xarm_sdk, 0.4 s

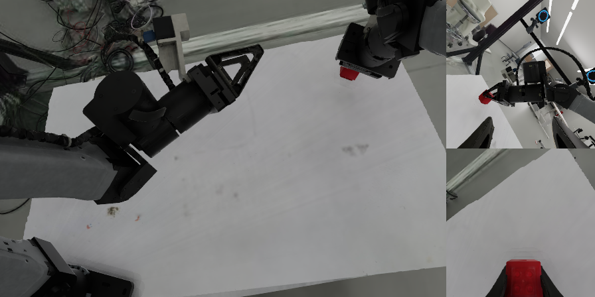R 509 -94 61, 44 15 -88, -12 -97 -22, 31. L 358 77 215, 77 -64 9, -42 -40 82, 63. Camera 57 -4 562, 40 21 -89, 24 -96 -12
right.set_servo_cartesian([508.5, -94.2, 61.1, -166.0, -24.2, -13.1])
right.set_gripper_position(278)
left.set_servo_cartesian([358.1, 76.6, 215.5, 84.0, -34.7, 53.8])
left.set_gripper_position(578)

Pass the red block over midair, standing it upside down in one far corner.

right.set_servo_cartesian([536.0, -105.5, 49.6, -178.7, -42.5, -1.7])
right.set_gripper_position(140)
left.set_gripper_position(581)
